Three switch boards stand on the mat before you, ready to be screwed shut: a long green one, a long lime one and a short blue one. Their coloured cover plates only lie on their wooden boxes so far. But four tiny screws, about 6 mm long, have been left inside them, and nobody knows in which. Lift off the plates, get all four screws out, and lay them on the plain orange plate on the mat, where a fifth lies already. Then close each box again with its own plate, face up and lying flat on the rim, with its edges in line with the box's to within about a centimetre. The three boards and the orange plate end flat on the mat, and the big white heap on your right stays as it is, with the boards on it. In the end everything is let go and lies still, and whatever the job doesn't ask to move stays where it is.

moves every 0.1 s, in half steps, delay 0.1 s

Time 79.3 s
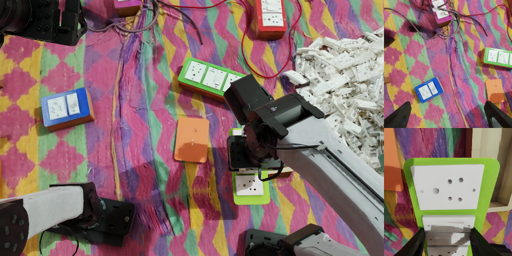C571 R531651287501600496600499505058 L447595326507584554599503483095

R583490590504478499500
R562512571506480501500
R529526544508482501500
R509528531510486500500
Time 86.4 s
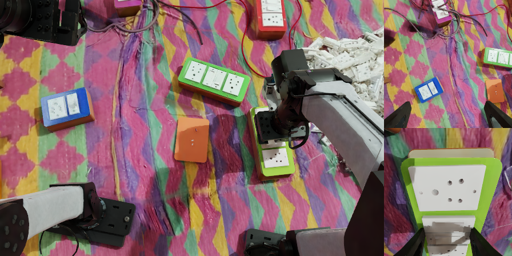C571 R548660304501600496599500513058 L447595326507584554599503483095

R499490504
R499490504
R499496504
R499502504
R498510502
R498518502
R498522502
R498526502
R500526498
R499526494
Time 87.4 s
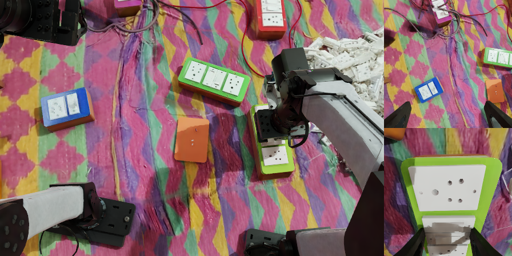C571 R548660305501600498599500513058 L447595326507584554599503483095

R501524492
R501524492
R501524492
R501524492
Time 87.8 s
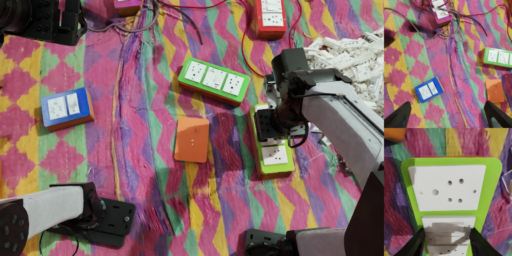C571 R548660306501600499599499513058 L447595326507584554599503483095

R501520492
R499516494
R499516494
R501514492
R501514492
R501514492
R501514492
R501514492
R501514492
R501514492
R501514492
R501500492
R501486492
R501470492
R499454494
R499434494
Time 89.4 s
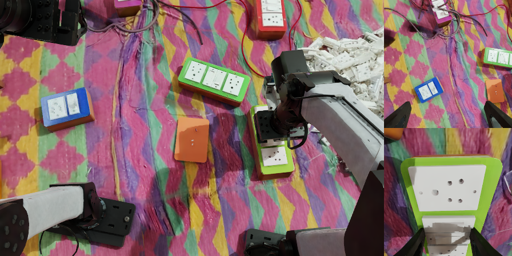C571 R548661305501600498599500513058 L447595326507584554599503483095

R500418498
R500438500
R499464496
R501492492
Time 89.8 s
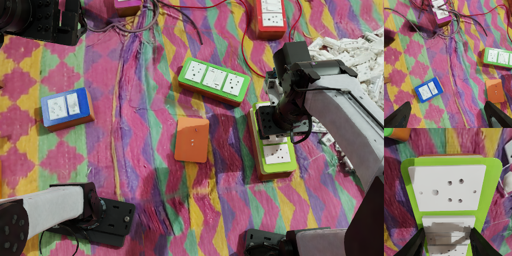C571 R548656305501600496599500513058 L447595326507584554599503483095

R499508494
R499514496
R498512502
R498502510506498501500
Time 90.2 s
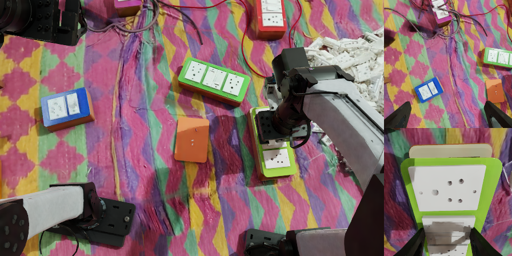C571 R548659303501600495599500513058 L447595326507584554599503483095

R498496510
R499492508
R499492504
R499492504
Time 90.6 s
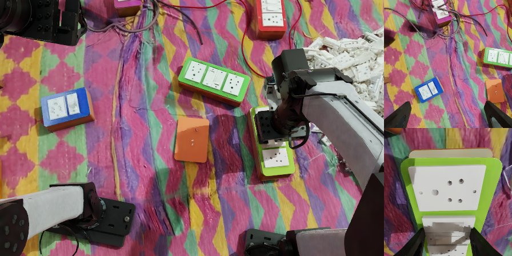C571 R548659304501600496599500513058 L447595326507584554599503483095

R498492502
R498492502
R498492502
R498492502
R498492502
R498494502
R498492502
R500494502
R500494502
R501498504
R499504504
R499512504
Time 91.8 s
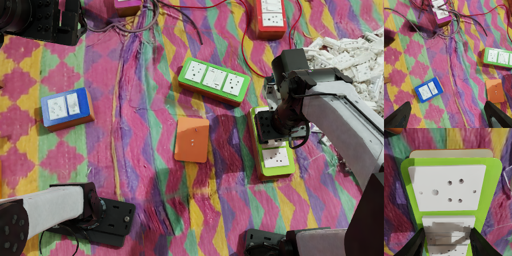C571 R548659304501600497599500513058 L447595326507584554599503483095

R501520504
R499524504
R500528502
R500528498
R501526494
R501526494
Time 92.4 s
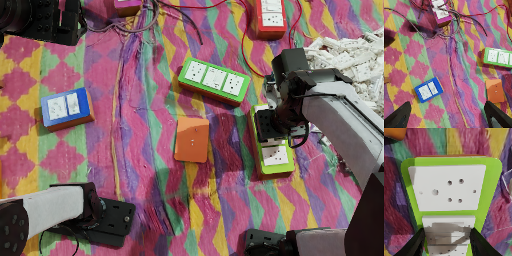C571 R548660305501600499599500513058 L447595326507584554599503483095

R501524494
R501524492
R501524492
R501522492
R501514496
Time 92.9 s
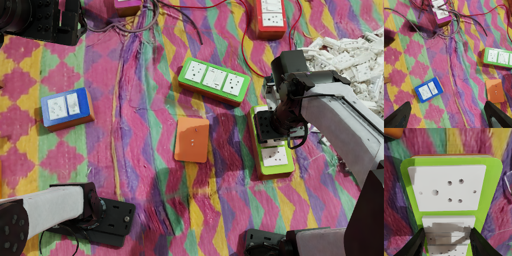C571 R548661305501600499599500513058 L447595326507584554599503483095

R501514494
R501514492
R501514492
R501514492
R501514492
R501514494
R501514494
R501514494
R501514492
R501508492
R500504490
R500498490
R500492488
R500494490
R500494490
R500494490
R501494492
R500494490
R500494490
R501494492
R500494490
R500494490
R501494492
R500494490
R500494490
R500494490
R500490486
R501488482
R501488482
R501488482
R501488482
R501488482
R501490484
R501488492
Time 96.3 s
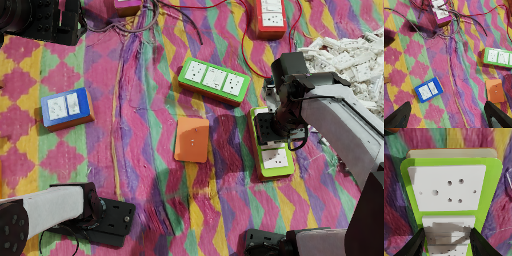C571 R548661303501600497599500513058 L447595326507584554599503483095

R500486502
R499488504
R499492504
R499496506
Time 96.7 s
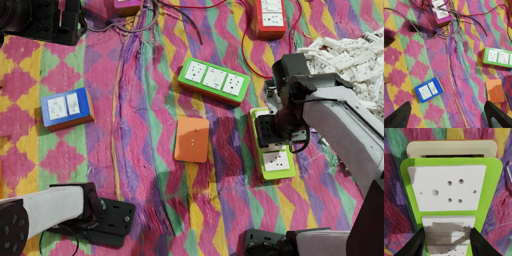C571 R548660302501600496599500513058 L447595326507584554599503483095

R499496506
R499496506
R499496506
R499496506
R499496506
R499496506
R499498506
R501500506
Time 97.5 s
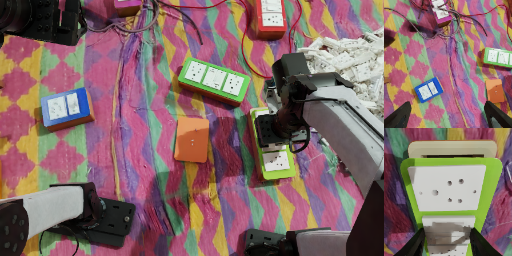C571 R548660302501600496599500514058 L447595326507584554599503483095

R501500506
R501500504
R501500504
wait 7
R499506504
R499512506
R499516506
R501520504
R500524500
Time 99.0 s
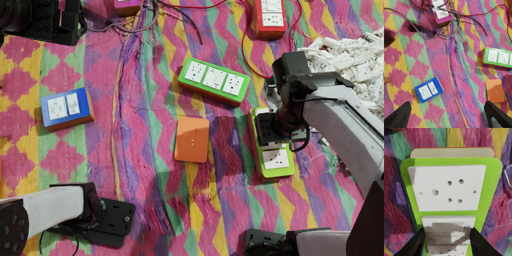C571 R548660303501600498599500514058 L447595326507584554599503483095

R501528496
R501528492
R502528488494502499500
R501526484492502499500
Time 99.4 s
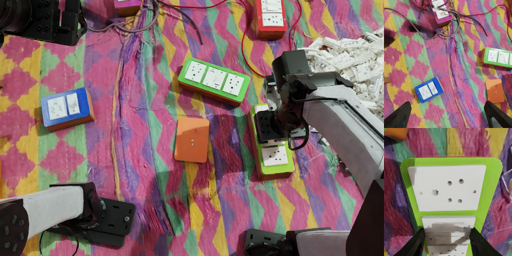C571 R548660305500600501599499514058 L447595326507584554599503483095

R501526482492500499500
R501526482490500500500
R501526482490502500500
R501522484492502499500
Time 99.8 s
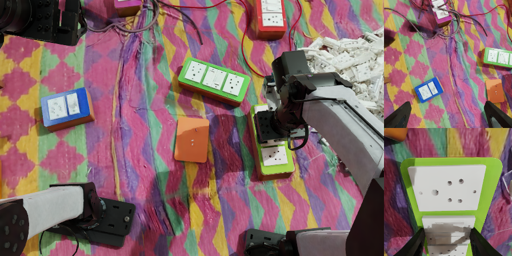C571 R548660305500600501599499514058 L447595326507584554599503483095

R501516484494500499500
R502516486494500499500
R502516486494502499500
R502516486494502499500
R502516486494502499500
R502516486494502499500
R502516486494502499500
R501516484494502499500
R501516484494502499500
R501516484494502499500
R503508483494500499500
R503500483
R505492483496500501500
R505486483
R505486483
R503486483
R505486483
R505486483
R505486483
R505486483
R504486485
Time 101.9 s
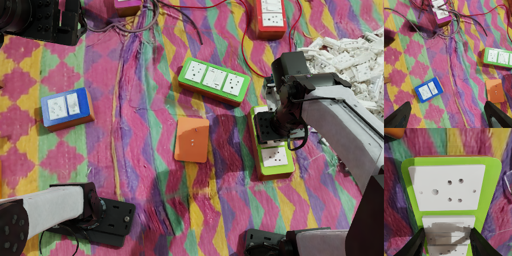C571 R548661304501600499599500513058 L447595326507584554599503483095

R503488491
R500492500
R501496506
R501498506
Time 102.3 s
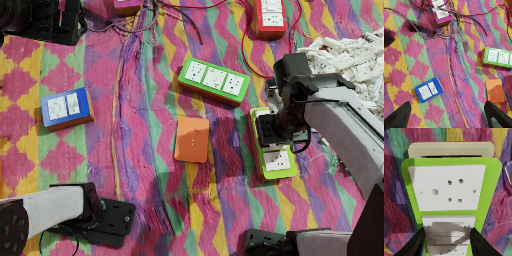C571 R548659302501600497599500514058 L447595326507584554599503483095

R499498506
R499498506
R499498506
R499498506
R499498506
R499498506
R499498506
R499498506
R499504504
R499510504498500498500
R499514504
R499520504496500499500
R497522505
R497524505
R497524505
